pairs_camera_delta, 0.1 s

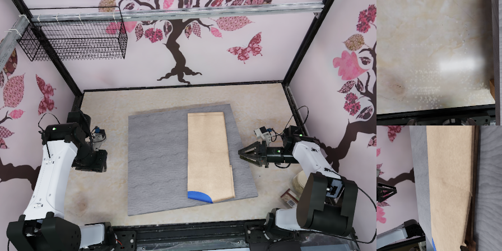R 205 109 829, -91 5 42, 38 51 77, 34. L -318 150 780, 2 52 85, 100 7 -6, 41. Camera 922, -1 -54 -84

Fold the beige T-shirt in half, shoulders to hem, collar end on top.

R: position x=+0 y=-2 z=+0 rotation rx=-0.1 ry=-0.1 rz=-0.1 grip=+1 | L: position x=+0 y=+0 z=+0 rotation rx=+0.1 ry=+0.0 rz=+0.0 grip=+1
